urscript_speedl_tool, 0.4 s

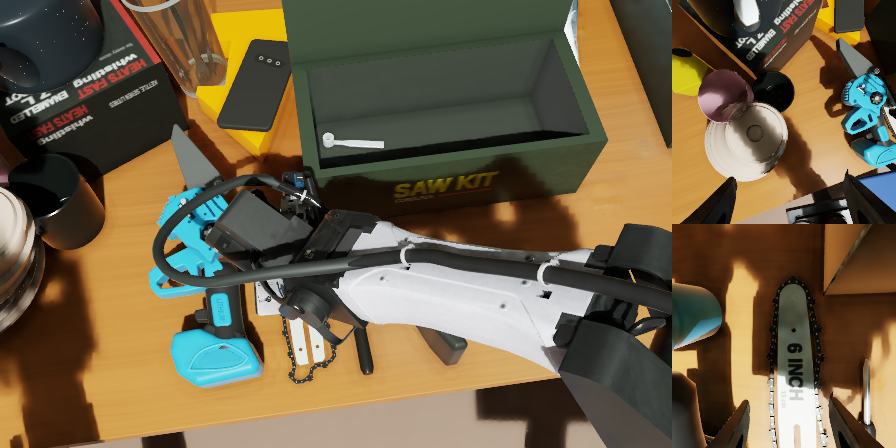R -70 665 265, -18 91 37, 98 14 13, 56. L -367 416 264, 12 89 44, 97 -1 -23, 74. Camera 711, -3 89 45, 100 4 0

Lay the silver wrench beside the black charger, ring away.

speedl(in_tool([0.132, 0.040, -0.141, 0.10, 0.02, -0.45]), a=5) # right
rq_move(117) # right
speedl(in_tool([0.000, 0.000, 0.000, 0.00, 0.00, 0.00]), a=5) # left
rq_move(50) # left
